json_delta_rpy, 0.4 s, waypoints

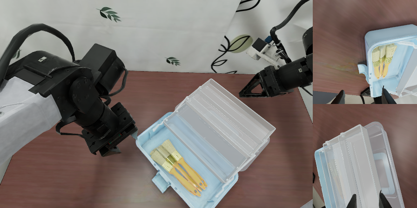R 354 -225 155, 6 60 -80, 41 -74 -53, 26. L 210 81 143, -6 -32 -95, 63 -75 21, 43. Camera 74 3 573, 49 2 -87, 4 -100 0

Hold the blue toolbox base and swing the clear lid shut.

{"right": {"position": {"x": 30.9, "y": -12.6, "z": -2.5}, "rotation": {"roll": 9.4, "pitch": 0.0, "yaw": -3.6}, "grip": 0.27}, "left": {"position": {"x": -8.9, "y": -24.1, "z": -34.1}, "rotation": {"roll": -1.9, "pitch": 3.2, "yaw": 3.1}, "grip": 0.46}}
